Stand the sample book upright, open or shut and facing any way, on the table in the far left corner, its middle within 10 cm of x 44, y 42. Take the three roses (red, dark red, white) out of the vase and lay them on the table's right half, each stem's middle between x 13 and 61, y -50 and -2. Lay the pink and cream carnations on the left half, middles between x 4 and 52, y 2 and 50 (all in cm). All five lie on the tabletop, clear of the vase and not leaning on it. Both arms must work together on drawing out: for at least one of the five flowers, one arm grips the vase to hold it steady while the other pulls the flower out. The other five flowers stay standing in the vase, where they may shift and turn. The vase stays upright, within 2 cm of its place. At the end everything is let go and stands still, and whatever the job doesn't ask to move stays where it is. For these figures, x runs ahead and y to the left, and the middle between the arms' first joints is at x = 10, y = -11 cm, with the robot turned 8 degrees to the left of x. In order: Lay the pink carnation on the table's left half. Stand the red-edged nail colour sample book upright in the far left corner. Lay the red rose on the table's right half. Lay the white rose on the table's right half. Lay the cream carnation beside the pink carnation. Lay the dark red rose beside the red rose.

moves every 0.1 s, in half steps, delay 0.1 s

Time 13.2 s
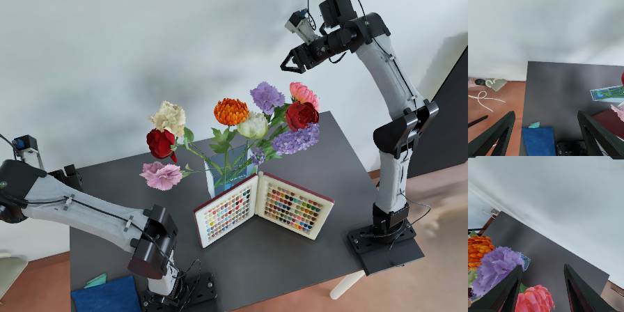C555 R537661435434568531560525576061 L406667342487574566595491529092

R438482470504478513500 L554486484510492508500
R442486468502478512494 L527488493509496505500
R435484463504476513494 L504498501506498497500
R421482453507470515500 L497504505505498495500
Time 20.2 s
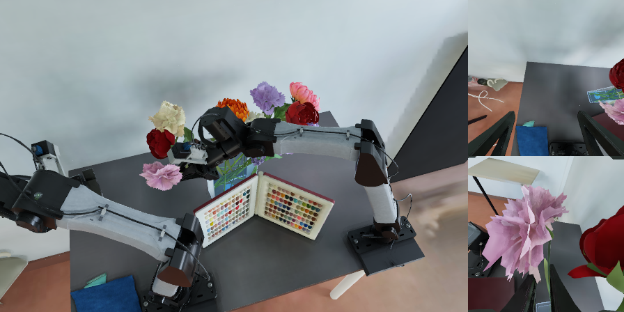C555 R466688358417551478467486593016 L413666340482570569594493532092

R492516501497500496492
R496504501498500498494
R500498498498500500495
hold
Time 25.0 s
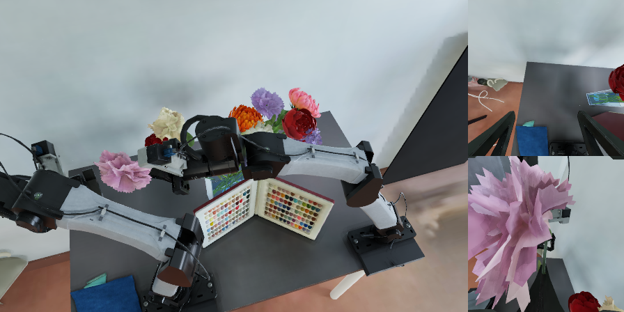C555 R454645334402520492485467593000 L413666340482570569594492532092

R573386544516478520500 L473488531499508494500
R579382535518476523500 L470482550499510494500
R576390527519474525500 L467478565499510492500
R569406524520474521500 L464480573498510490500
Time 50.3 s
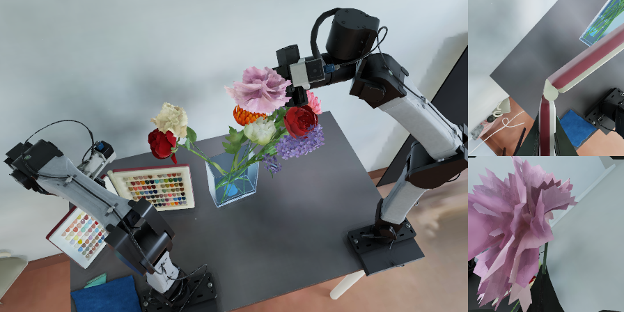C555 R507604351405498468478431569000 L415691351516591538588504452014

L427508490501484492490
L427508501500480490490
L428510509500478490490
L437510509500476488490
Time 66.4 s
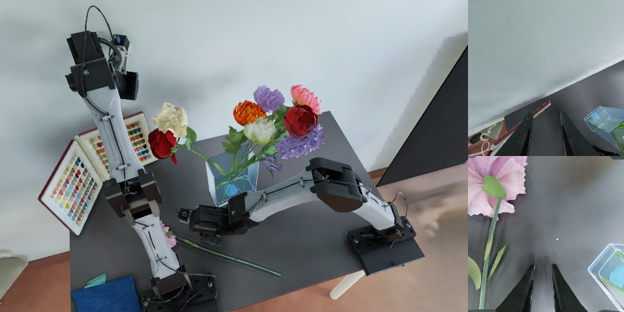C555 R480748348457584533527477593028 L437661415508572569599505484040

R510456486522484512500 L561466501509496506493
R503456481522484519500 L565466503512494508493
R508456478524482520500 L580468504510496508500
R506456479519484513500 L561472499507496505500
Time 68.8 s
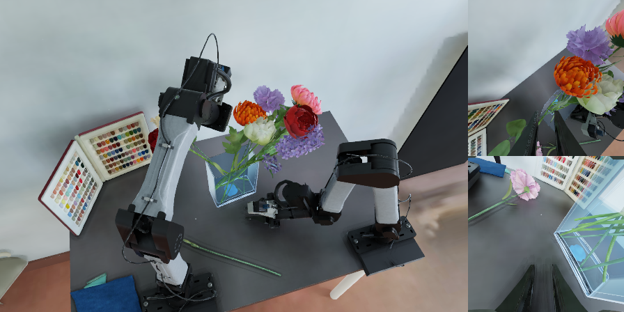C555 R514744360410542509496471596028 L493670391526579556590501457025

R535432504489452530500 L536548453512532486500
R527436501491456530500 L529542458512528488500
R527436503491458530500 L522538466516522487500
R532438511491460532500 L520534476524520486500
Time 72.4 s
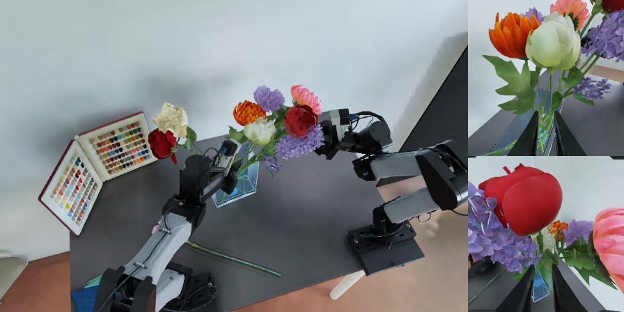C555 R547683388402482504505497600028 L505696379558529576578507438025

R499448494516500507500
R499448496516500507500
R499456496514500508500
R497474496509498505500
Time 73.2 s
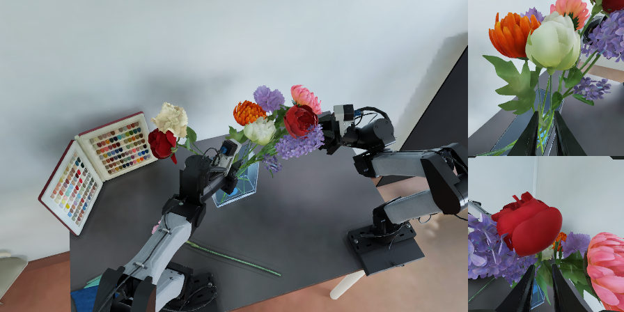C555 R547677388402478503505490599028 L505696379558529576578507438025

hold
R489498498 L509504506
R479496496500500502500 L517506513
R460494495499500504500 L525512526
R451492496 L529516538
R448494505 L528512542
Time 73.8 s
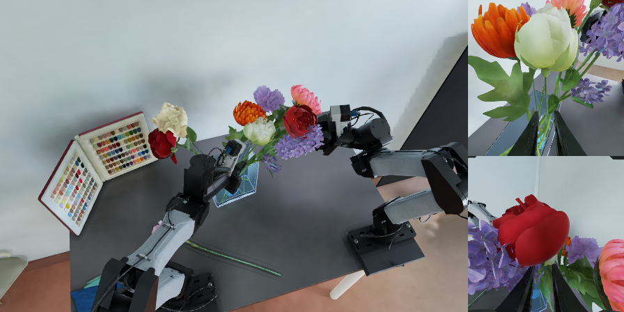C555 R542675386403477500503491600028 L510699381560530574576507436025

R451498509500506502500 L524502545
R461500511502506502500 L517486542504494499500
R469506509 L515478538506494499500
R480508503500502498495 L509476529508496497495
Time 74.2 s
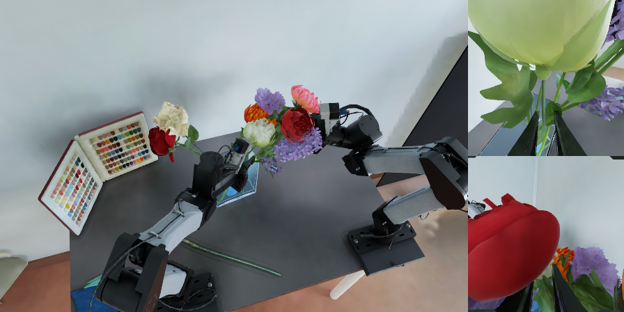C555 R535673387403474503506490599027 L513703384559532574577506436023

R486510500499498496495 L506474523508496497495
R489512498499498496490 L503474520506496497490
R489512498499498496490 L503474520506496497490
R491514497499498496490 L503474520506496497492
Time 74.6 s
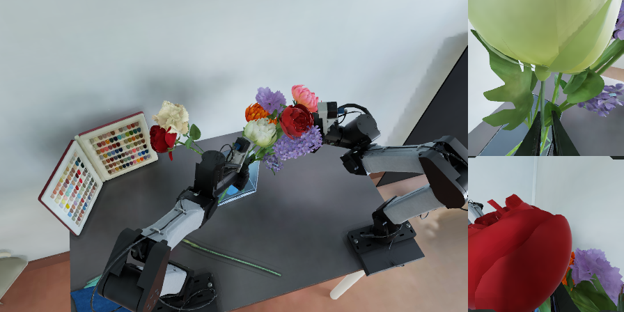C555 R535672387403475503506490599015 L513703385559532574577506437011

R494514499499498496493 L503476518506498499494
R494512501499498496494 L502480514506498499495
R496508501500498498495 L501486508
R498506498 L501486506
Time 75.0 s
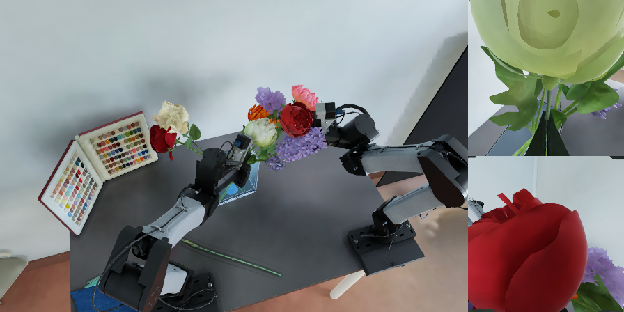C555 R534673387403476503506490599002 L514702387558531575578506437002

R499506496 L501488504
R499504496 L501490504
R499504496 L500492502
R499504496 L500494502
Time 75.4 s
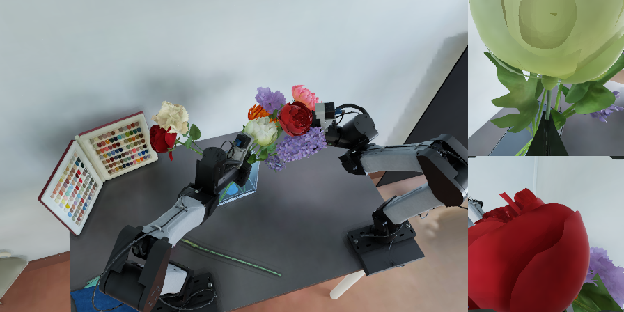C555 R534674387403476503506490599001 L514701387558530575578507437002

R499504496 L501484504
R499504496 L503474506
R499504496 L505452507504500501500
R500504498 L507432507509500503500
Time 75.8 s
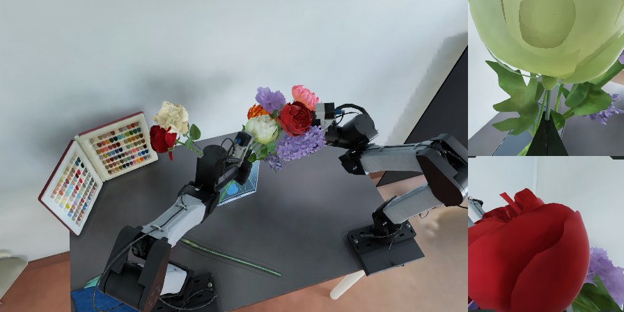C555 R534674387403475503506489599001 L514698388558532575578506437002

R500504498 L509414505513500504500
R499504496 L510398500519502503500
R500504498 L509386492525502506500
R500504498 L509388484526502508500
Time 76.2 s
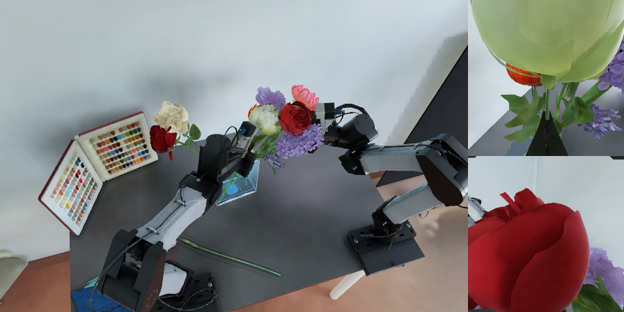C555 R534673387403475503506489599000 L516688388558531576577510437002

R502504498 L508394474528502511500
L507404468527500516500
L503438473521500515500
L502448467521500517500
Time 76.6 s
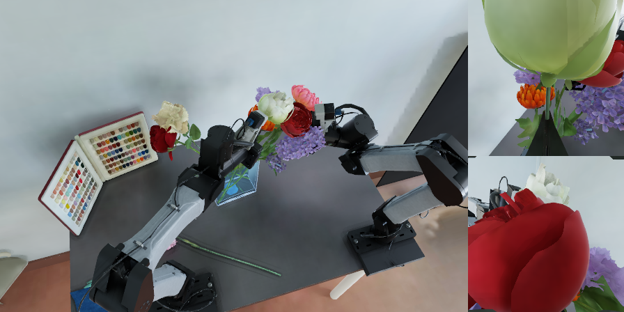C555 R534674387403476501504489599000 L520670384559522578575521437002

L503458457520498519500
L501464459517498517500
L502460453521498517500
L505464448522496521500
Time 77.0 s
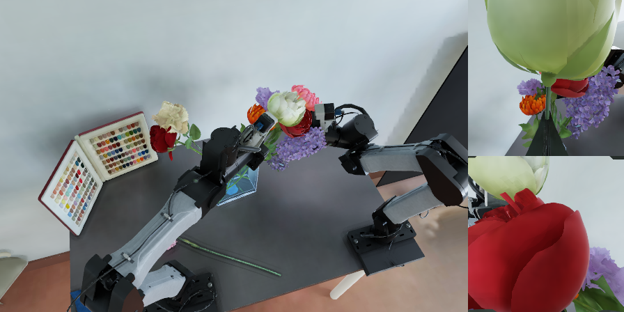C555 R534674387403476502504490599000 L522661378559517579573532439002

L505476450520496521500
L502478453520494519500
L498488456520494519500
L499494460518494519500
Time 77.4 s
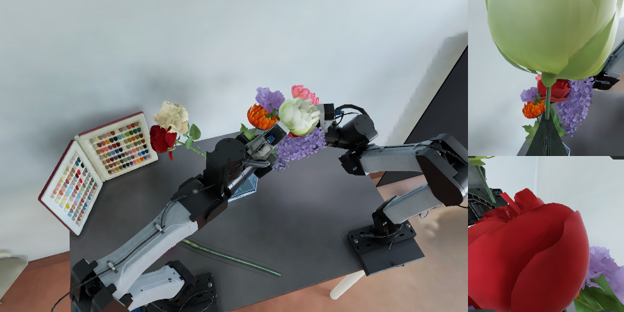C555 R534674387403476502504490599000 L526655368560511579569544442002

L496500466513492518500
L496508476509492519500
L495512483507492517500
L493510485506494513500
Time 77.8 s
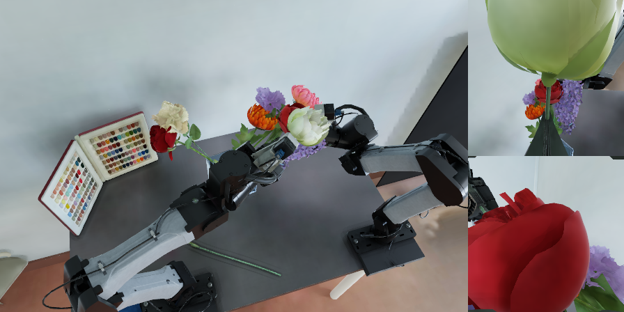C555 R534674387403476502505490599000 L528653362558509581566552446002

L491508485506494511500
L491508485506496511500
L493512485506496511500
L495514485506496511500
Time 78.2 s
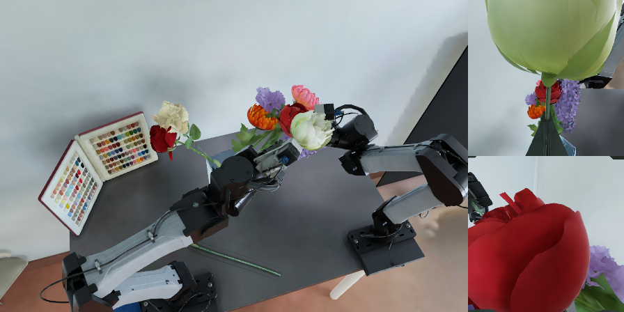C555 R534674387403476502505490599000 L528651360558507581566555449002

L496516489504496510500
L493520497502496510500
L492522501499498508500
L494522501499498508500
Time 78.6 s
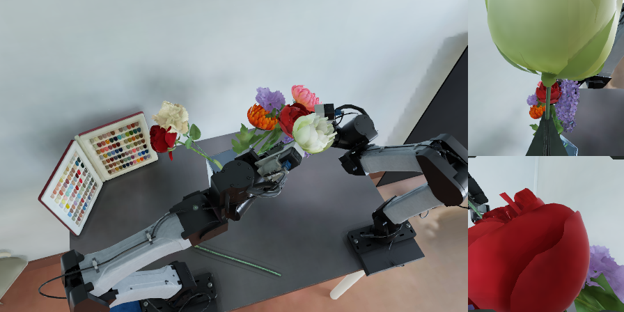C555 R534674387403476502505490599000 L528650358557506582566557451002

L496522501499500508500
L496524501499500508500
L496524501497500507500
L498526500497500507500
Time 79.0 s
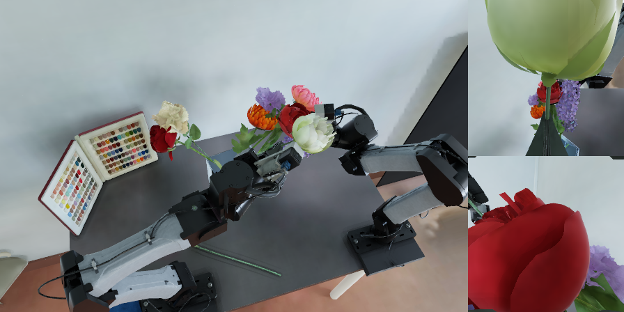C555 R534674387403476502505490599000 L527650358557505582565558451002

L500522502497500507500
L502516502
L502508500
L500504500
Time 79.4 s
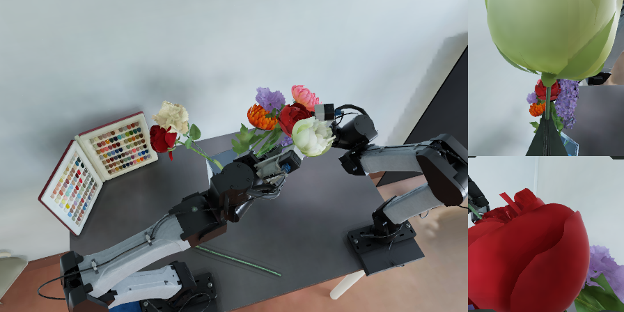C555 R534674387403476502505490599000 L527653358557507582564559450002

hold
hold
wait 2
L517504503497494505500
L534508506494490509500
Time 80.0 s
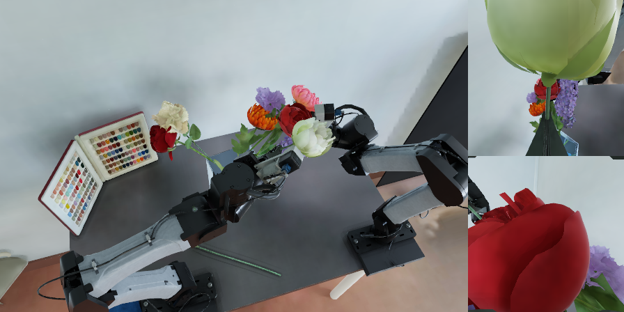C555 R534674387403476502505490599000 L527654358556509582563559450002

L554504509491480516500
L569500510491472518500
L550486509495472507500
L542484507499466504500
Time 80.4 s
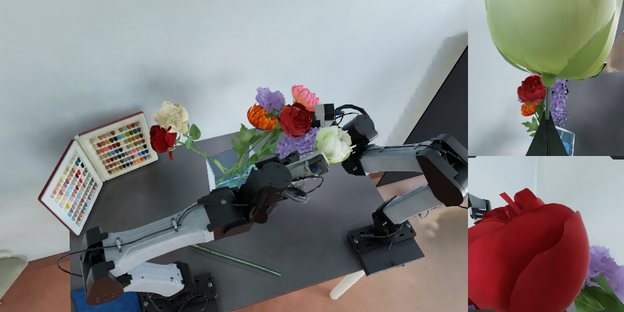C555 R534674387403476502505490599000 L540662358548524584554567450002

L545482504499462506500
L541482503500468502500
L541498501503464506500
L542500495503460508500
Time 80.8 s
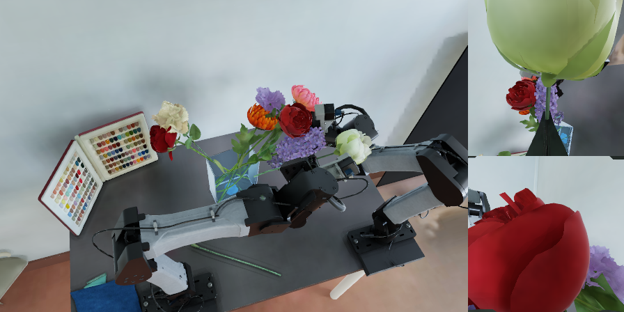C555 R534674387403476502505490599000 L548665358532531589551574456002

L544502484508460509500
L535508480512460508500
L516502473513466504500
L506496466512470498500
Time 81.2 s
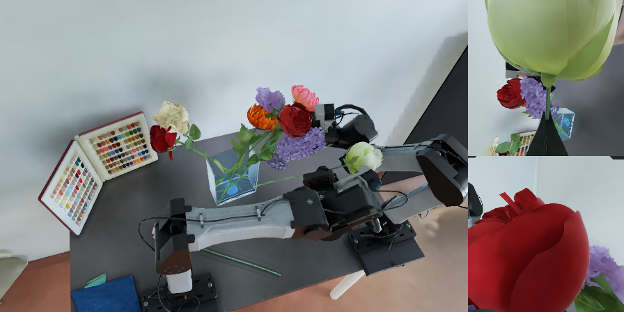C555 R534674387403476502505490599000 L554672354511535593538585463002

L505504457508478497500
L512518451503484493500
L521540456500488490500
L524556463496490490500
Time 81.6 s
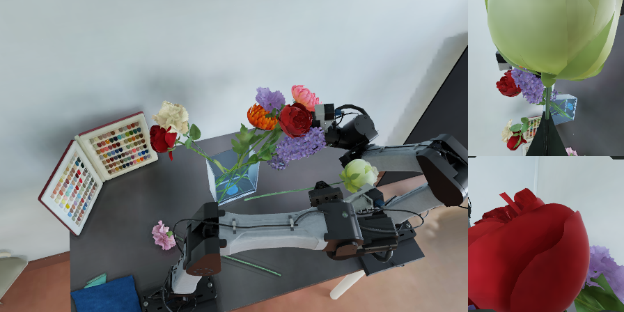C555 R534674387403476502505490599000 L552678346499537593528590465002

L524556473495492493500
L521562482493494497500
L521570490492498499500
L517580495491500506500
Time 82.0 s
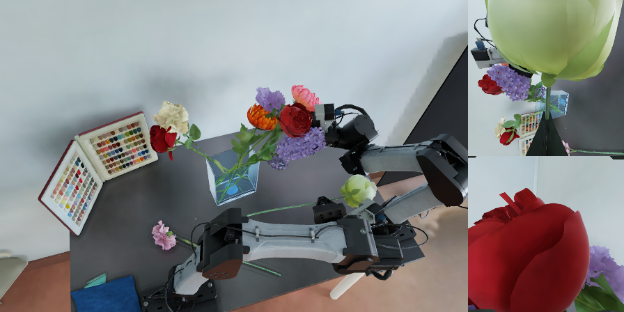C555 R534674387403476502505490599000 L555688343496541591527588462002

L512592498491504516500
L509596505490506522500
L506598509488508524500
L501568508491508520500
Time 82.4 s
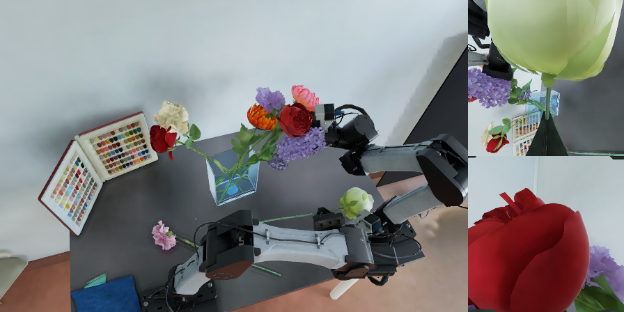C555 R534674387403476502505490599000 L557703342497546589522587456002

L494568513492510522500
L493574517491512520500
L487582519488514524500
L473576519484518525500
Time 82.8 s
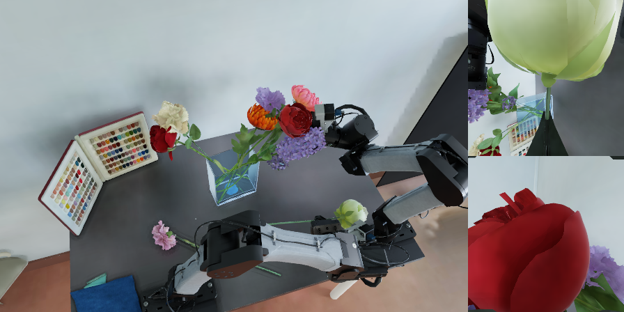C555 R534674387403476502505490599000 L556717343498551586511586450002

L467570518481524522500
L464550514483522519500
L455536510482528513500
L451530509481532507500
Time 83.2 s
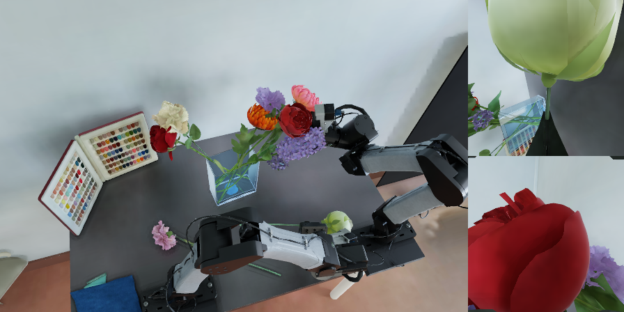C555 R534674387403476502505490599000 L550730345505560580498580440002

L456518506485528509500
L466520504487524508500
L478526500490520504500
L474528501490516504500
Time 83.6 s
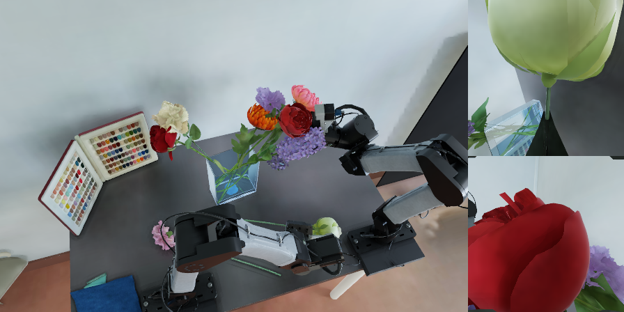C555 R534674387403476502505490599000 L544735345512565575490576436002

L482522501494512503500
L494516503496508499500
L501512504
L499510506
